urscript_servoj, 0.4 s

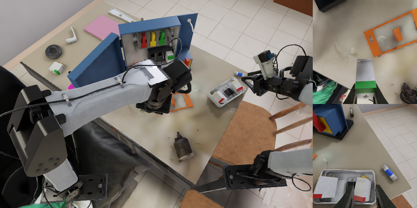R joints -23 81 40 -9 -41 -39, 348 -340 104, 70 42 -58, 51 -86 0, 35. L joints -56 103 84 -64 -15 -43, 237 37 115, 28 4 -96, -20 -97 -10, 24. Camera -60 53 693, 46 -5 -88, -6 -100 2
servoj([-0.4071, 1.4181, 0.6994, -0.1602, -0.7211, -0.6720]) # right
rq_move(160) # right
servoj([-0.9826, 1.7897, 1.4681, -1.1186, -0.2619, -0.7423]) # left
rq_move(188) # left

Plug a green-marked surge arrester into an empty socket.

rq_move(161) # right
servoj([-1.0509, 1.7908, 1.4184, -0.8766, -0.6047, -0.8687]) # left
rq_move(227) # left
